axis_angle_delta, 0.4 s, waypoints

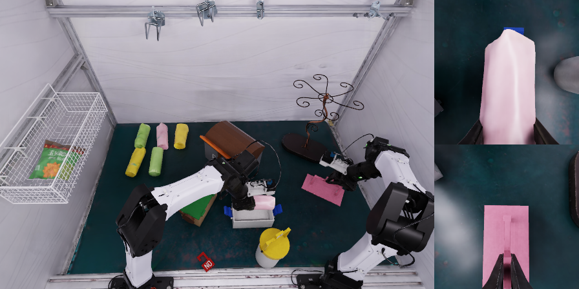R 325 -371 128, 27 42 -87, 85 -53 1, 8. L 241 -58 126, 2 -45 -89, -100 -3 -1, 43. Camera -133 63 875, 65 -1 -76, -2 -100 0

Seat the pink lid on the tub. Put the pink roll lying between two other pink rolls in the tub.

right position: 0.0 0.0 0.0; gripper: 0.0
left position: -0.4 0.2 -0.3; rotation: 0.47 0.87 -0.18 0.9; gripper: 2.6
